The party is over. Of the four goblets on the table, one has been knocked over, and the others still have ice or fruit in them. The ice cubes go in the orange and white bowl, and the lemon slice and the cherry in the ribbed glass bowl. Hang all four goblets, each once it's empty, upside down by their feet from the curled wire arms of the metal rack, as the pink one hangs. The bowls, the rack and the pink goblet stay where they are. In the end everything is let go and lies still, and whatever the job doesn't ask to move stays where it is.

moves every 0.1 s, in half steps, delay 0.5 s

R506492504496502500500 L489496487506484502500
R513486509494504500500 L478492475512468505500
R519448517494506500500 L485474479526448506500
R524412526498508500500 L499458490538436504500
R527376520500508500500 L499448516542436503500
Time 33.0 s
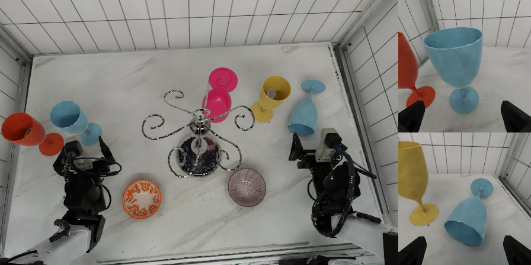C571 R584673308502525597600496499092 L419669301465525590594509533093

R529368510496508500500 L490438535544438501500
R529368490492508500500 L484450531534454498500
R523368477492508502500 L489470519520472499500
R518374465492506502500 L494486504508486500500
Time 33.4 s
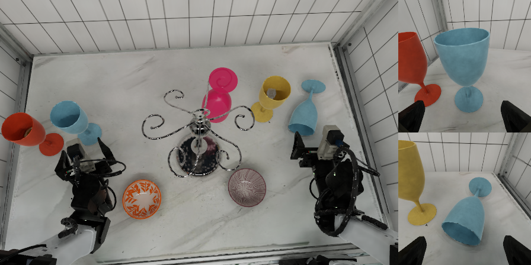C571 R586669310503528596600496498092 L420669299454520587589511545093

R514380461496506502500 L498496502502492502500
R510414469496504500500 L500498502
R505442478500502500500
R505478488
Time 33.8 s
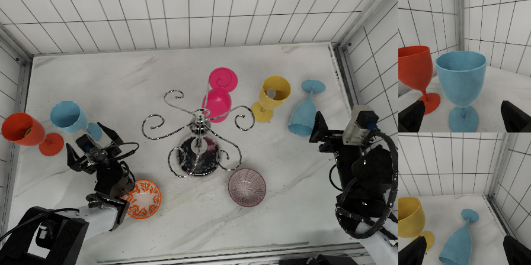C571 R590642313508520598600496493092 L421663306435505576576501565093

R504488492
R502482494
R502476496
R502474496
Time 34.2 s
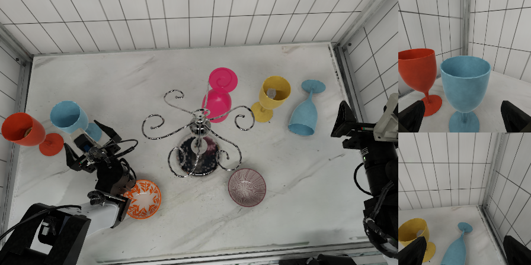C571 R592621309510517598599495491092 L420662306432503573573499568093

R502472496506502498500
R502472496506502498500
R500478496
R500488498
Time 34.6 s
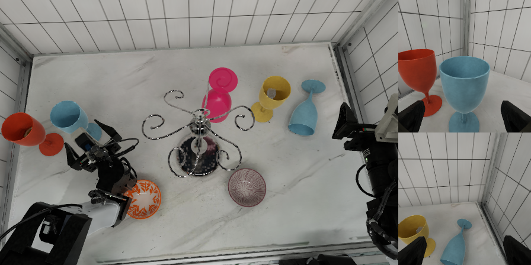C571 R593623308510521597599496490092 L421661306431502573573500569093

hold
hold
hold
L491500511502502500500
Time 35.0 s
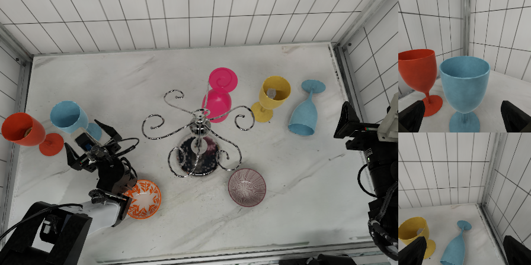C571 R593620308511519598599496490092 L421661306431502572572501569093

L482502525504504500500
L470504538506506502500
L459506546506506502500
L457504543506504502500
L461502542506504502500
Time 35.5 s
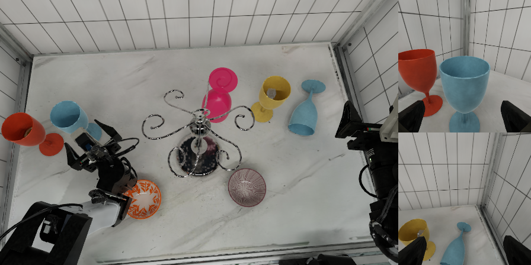C571 R593619307511518598599495490092 L421662306431502572573501569093

L468500538504504502500
L468502534
L470502528502502502500
L473504522
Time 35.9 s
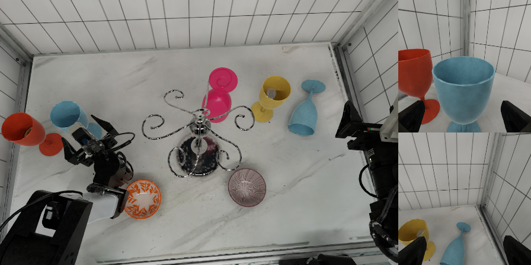C571 R593619307511518598599495490092 L416664311431501572572500569093

L487506511
L500504504
L502500500500502500494
L502498500500502500494
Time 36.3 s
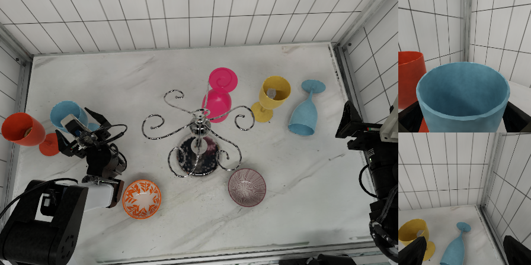C571 R593619307511518598599495490092 L411664317431499572572500569093

L498498500500500500488
L498498500500502500488
L498498502500502500488
L498498502500502500488
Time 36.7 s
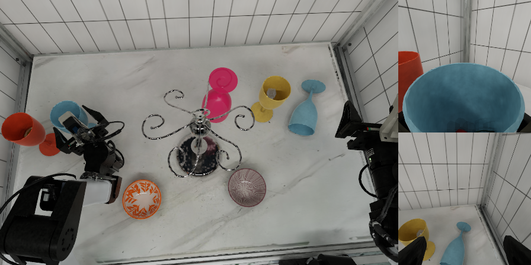C571 R593619307511518598599495490092 L409665318431499572572500569091

L498498500500502500494
L500498500500502500494
L496486502500502502494
L490472503498502502504
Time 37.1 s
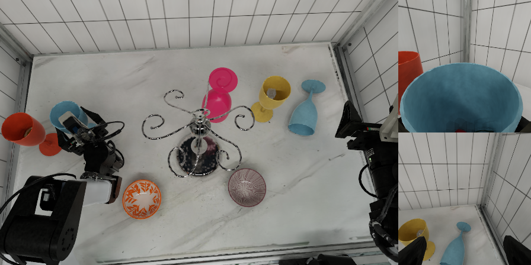C571 R593619307511518598599495490092 L409665318431499572572500569080

L490450501
L488428499
L490424497506498500500
L492436498508498498500
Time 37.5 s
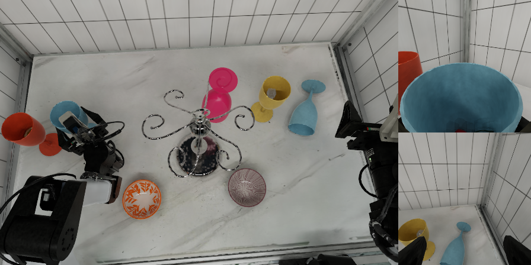C571 R593619307511518598599495490092 L409665318431499572572500569079

L494470498502498500500
L498488500
L500494498
L502494498
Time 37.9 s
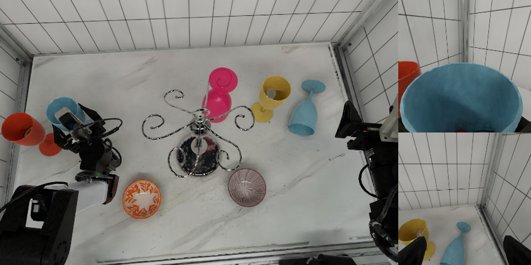C571 R593619307511518598599495490092 L409659319432499574574501568079

L502494498
L500494498
L500492500
L500494500
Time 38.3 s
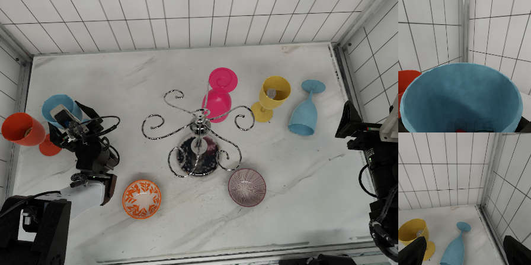C571 R593619307511518598599495490092 L409656319432499574574501568079

L500494500
L500492500
L500494500
L500496500
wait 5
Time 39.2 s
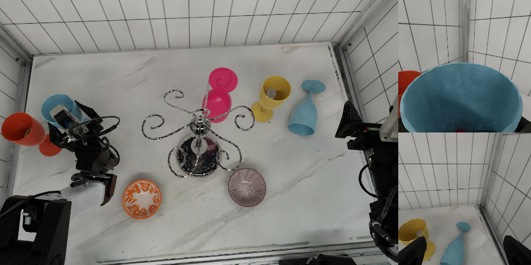C571 R593619307511518598599495490092 L409656319432499573573501568079

hold
hold
L511486487498500504500
L524472475497502510500
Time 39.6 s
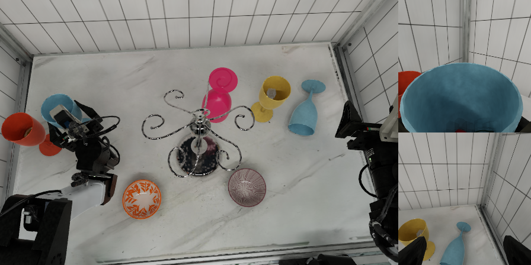C571 R593619307511518598599495490092 L409655319432498573573500568079

L557462457495510520500
L580450439492518526500
L609454423490530533500
L626464413488538537500
L639484414485552543500
L649498421485564549500
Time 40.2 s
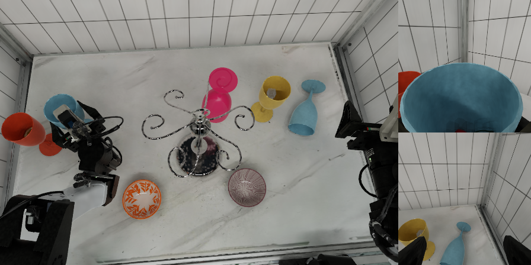C571 R593619307511518598599495490092 L412655318433498574574503567079

L648520439483568553500
L653536453482572557500
L652526471491566552500
L650516479495562546500
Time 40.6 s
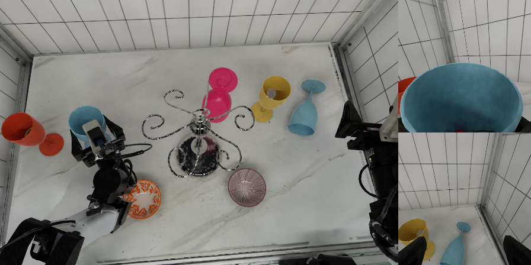C571 R593619307511518598599495490092 L432651307449494586584520551079

L642506475500554540500
L636498470502548536500
L621494455498538534500
L604490444496528532500
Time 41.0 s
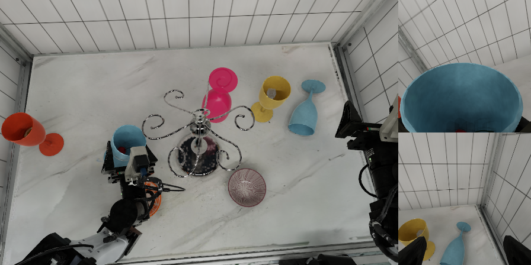C571 R593619307511518598599495490092 L456654297483495598587546517079

L598498440488520533500
L598502440482512535500
L601540450475508547500
L599580458470508560500
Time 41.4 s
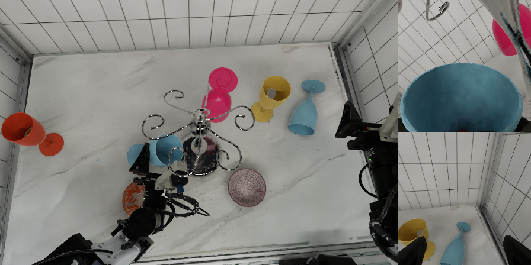C571 R593619307511518598599495490092 L479655293512495599578562494079

L580598469474508569500
L566606474477508575500
L539590482487506577500
L523568491495506578500
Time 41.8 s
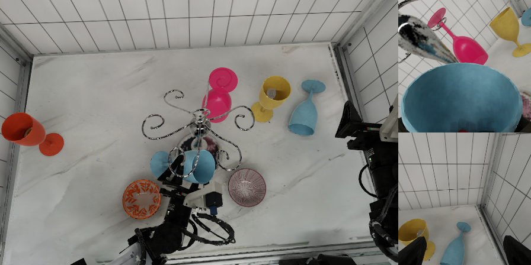C571 R593619307511518598599495490092 L499653283528502596567572479079

L504546498501504576500
L496532502506504572500
L496520500508502569500
L496514500508502567500
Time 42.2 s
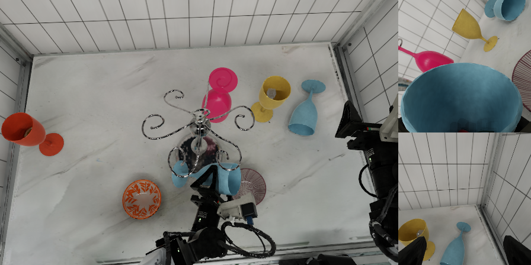C571 R593619307511518598599495490092 L516663278532520593542585467079

L498508498508502565500
L498506498508502563500
L498508498506502564500
L498510498504502564500
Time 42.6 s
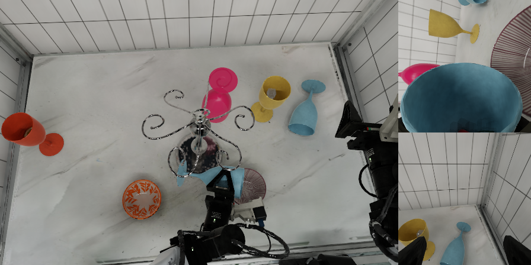C571 R593619307511518598599495490092 L520668277527529592510594467079

L500512496502502564500
L500514496500504564500
L504518494496510564500
L506520494492516564500
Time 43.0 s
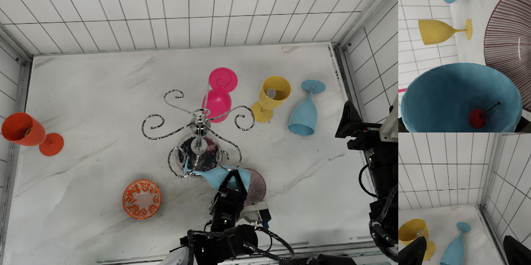C571 R593619307511518598599495490092 L523668277522532592483594471079

L502520502488518559500
L499522510482522557500
L499522510481526555500
L500522508481528555500
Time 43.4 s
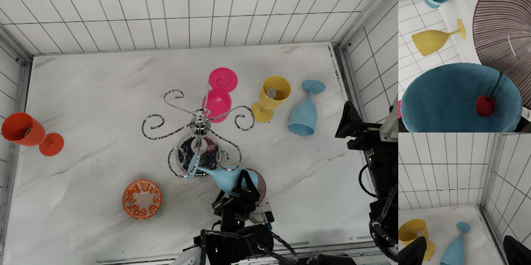C571 R593619307511518598599495490092 L527668277516536592458587474079

L498522506483528555500
L498522502485528555500
L498522500487528553500
L496520502489528553500
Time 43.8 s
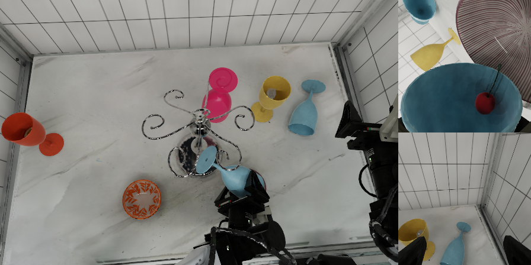C571 R593619307511518598599495490092 L531668277516543589435573477079

L496516506491520542500
L494512508494514532500
L492508502497508522500
L490504497499504514500
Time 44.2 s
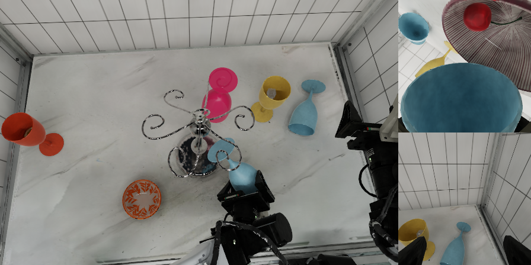C571 R593619307511518598599495490092 L534668277518551584418555483079

L488504497499502510500
L488504499500500508500
L486504503498498506500
L486504503
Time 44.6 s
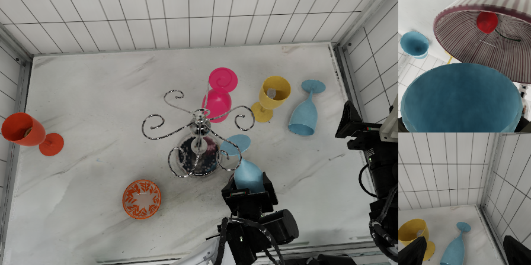C571 R593619307511518598599495490092 L536668277518556581409541492079

L486504503
L486504503
L488502501
L492500500
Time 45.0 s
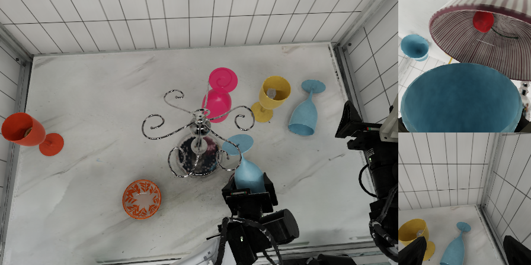C571 R593619307511518598599495490092 L536668277518556581408538494079

L496498500
hold
L500496502
L500494502
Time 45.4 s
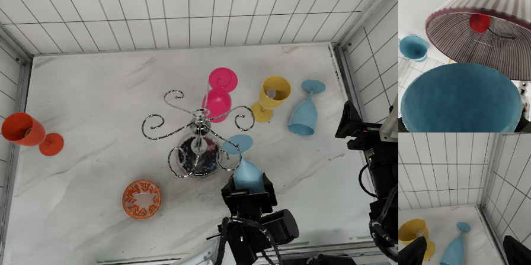C571 R593619307511518598599495490092 L536669277517557581407537494079

L502494502
L502494502
L502494502
L500496502
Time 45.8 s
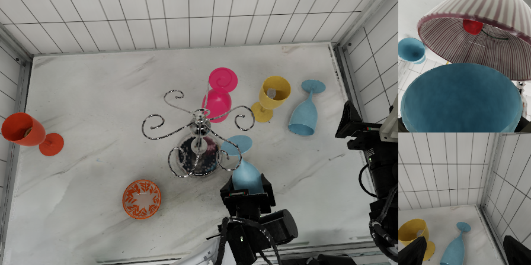C571 R593619307511518598599495490092 L535670276516558580406535493079

hold
hold
L498486498493496488500
L498476494481494477500
L501460478465488458500
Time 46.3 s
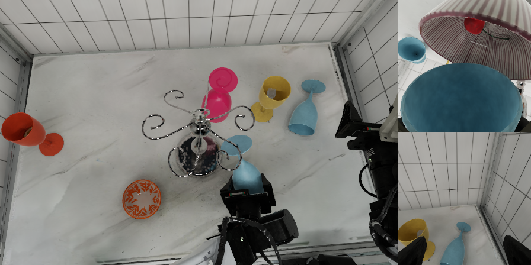C571 R593619307511518598599495490092 L535669276516558580407535493079

L504442464454484441500
L507426448442478428500
L508422436435474424500
L506420432426472425500
L504422430422472427500
L498420432420470429500
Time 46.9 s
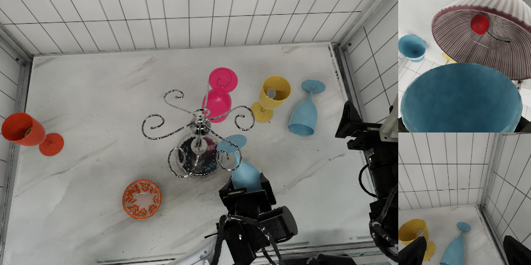C571 R593619307511518598599495490092 L535667276519563575412545485079

L496416430418470431500
L494410432416470433500
L494404434414470435500
L488402441412470436500
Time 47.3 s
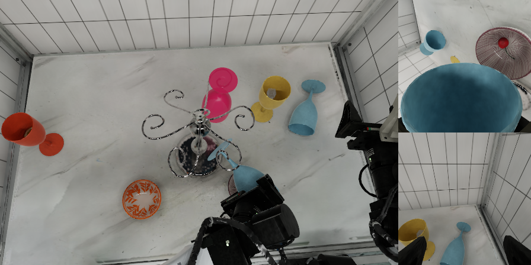C571 R593619307511518598599495490092 L536652269537571560438567459079

L483400447410470438500
L476402458409470442500
L472400466409470444500
L463402482409468446500
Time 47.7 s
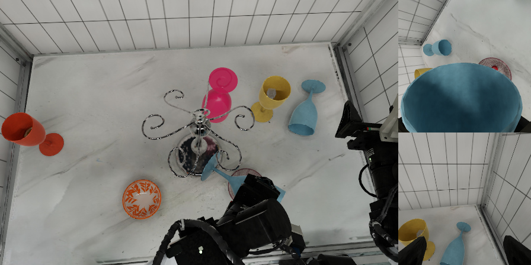C571 R593619307511518598599495490092 L534638262554573542471563428079

L456404493409468446500
L449408509409468448500
L447410519409468448500
L442416527411470450500
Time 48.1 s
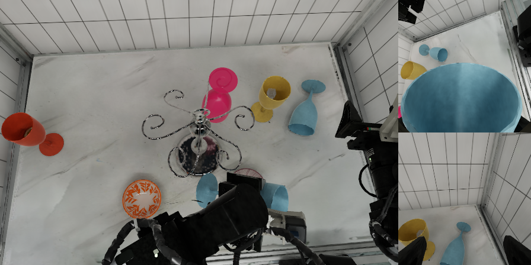C571 R593619307511518598599495490092 L530622259569567527504533406079

L438422530411470450500
L437438544409470452500
L440450556407470452500
L436454566409472452500
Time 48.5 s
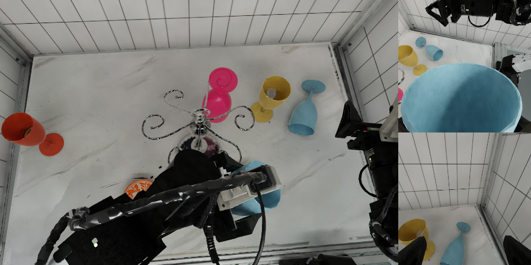C571 R593619307511518598599495490092 L521609263580556519530489405079

L433458574413474451500
L431474582413476453500
L427486582413478453500
L427502584413480453500
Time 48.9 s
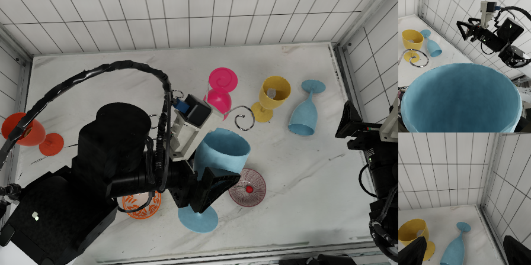C571 R593619307511518598599495490092 L508599274587544520544444430079

L425514584411482452500
L427532582409484454500
L427550582407486454500
L431570572405490454500
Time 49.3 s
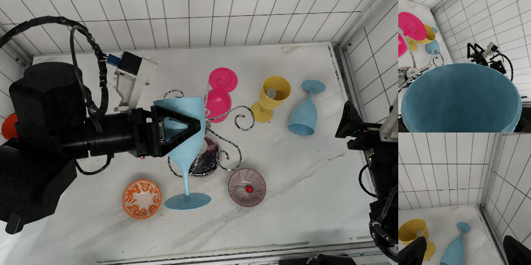C571 R593619307511518598599495490092 L493595288591534525540413472079

L434584564403492454500
L449602549403496454500
L462616538401500456500
L487624515398506458500
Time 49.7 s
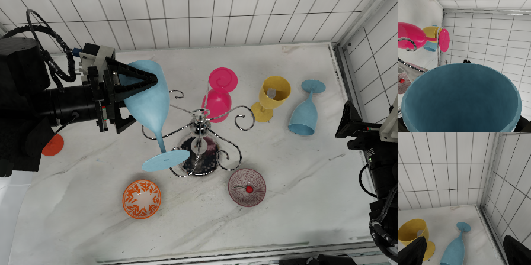C571 R593619307511518598599495490092 L478599304592526529521404521079

L504624500400510458500
L530624476402516460500
L547622459402520462500
L551604453414520469500
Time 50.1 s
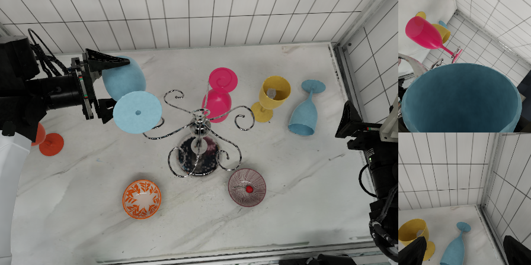C571 R593619307511518598599495490092 L467612315593521529498423564079

L551590447424520471500
L539560456443516478500
L526540466459512481500
L517524477473508484500
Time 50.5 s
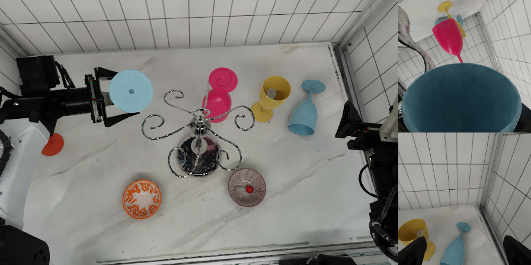C571 R593619307511518598599495490092 L466631316596518520487463592079

L515516479481508487500
L515512479485508487500
L513504481489508487500
L513504481491508487500
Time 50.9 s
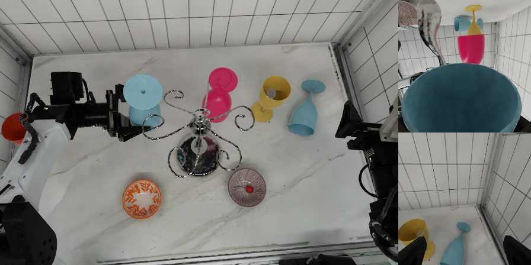C571 R593619307511518598599495490092 L471643312598515511490494599079

L513504479491508487500
L511502483493508490500
L507498488494506492500
L502500494496504496500
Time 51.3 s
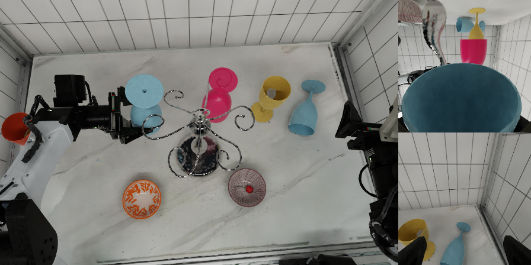C571 R593619307511518598599495490092 L472645311598514510490500599079

L500504498
L500506502
L500504504
hold
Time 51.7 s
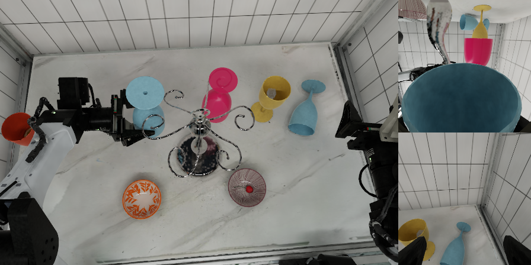C571 R593619307511518598599495490092 L473645310599511507492503600079

L500496502
hold
hold
hold
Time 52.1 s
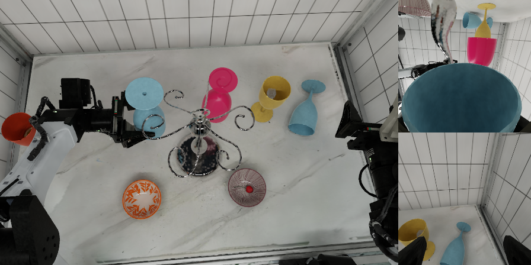C571 R593619307511518598599495490092 L473646309599509506494505600079

hold
L510508499500500506500
L520516497499502510500
L533518488499504510500
